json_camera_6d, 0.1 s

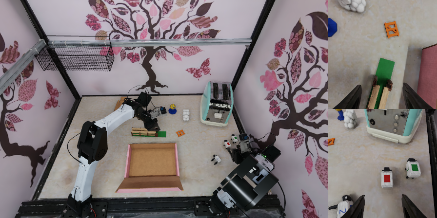R 378 214 873, -25 -20 95, 96 -18 21, 55. L -41 94 956, 54 47 70, 25 71 -66, 62. Camera 879, 0 -65 -76
{"right": {"position": [0.378, 0.214, 0.873], "rotation": [-0.128, -0.964, -0.235, 0.961, -0.179, 0.212], "gripper": 0.055}, "left": {"position": [-0.041, 0.094, 0.956], "rotation": [0.802, -0.532, -0.270, 0.246, 0.707, -0.663], "gripper": 0.062}}

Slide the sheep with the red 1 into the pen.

{"right": {"position": [0.384, 0.201, 0.870], "rotation": [-0.166, -0.947, -0.276, 0.957, -0.222, 0.188], "gripper": 0.056}, "left": {"position": [-0.079, 0.080, 0.940], "rotation": [0.790, -0.500, -0.354, 0.174, 0.737, -0.653], "gripper": 0.062}}
